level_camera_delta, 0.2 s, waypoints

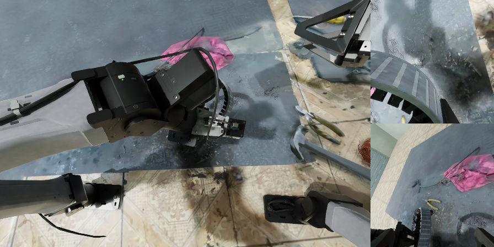R 213 237 248, -73 41 55, 64 69 34, 92. L 27 394 136, 43 89 15, -22 26 -94, 17. Camera 539, -3 94 34, 100 3 0

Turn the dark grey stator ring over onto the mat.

R498527486487500503501 L483528499501491530483
